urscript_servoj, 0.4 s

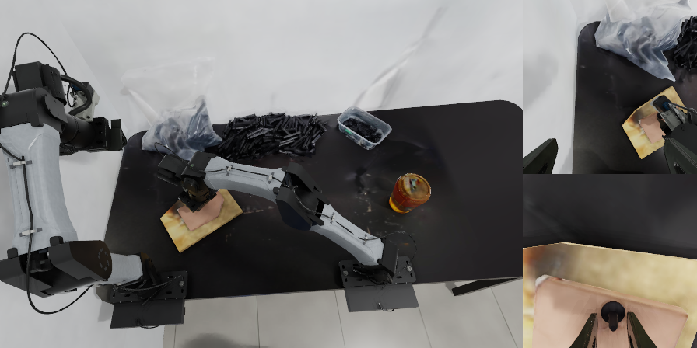R joints 66 148 134 -64 6 21, 241 182 42, 18 16 -97, 69 -72 1, 27. L joints 14 77 97 -84 6 10, 272 359 311, 44 -1 -90, 3 -100 3, 92. Camera -166 12 858, 51 -3 -86, -6 -100 -1
servoj([1.1450, 2.5750, 2.3460, -1.1190, 0.1017, 0.3725]) # right
rq_move(179) # right
servoj([0.2394, 1.3518, 1.6970, -1.4707, 0.1123, 0.1779]) # left
rq_move(0) # left

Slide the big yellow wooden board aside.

servoj([1.1435, 2.5741, 2.3559, -1.1163, 0.0995, 0.3719]) # right
rq_move(255) # right
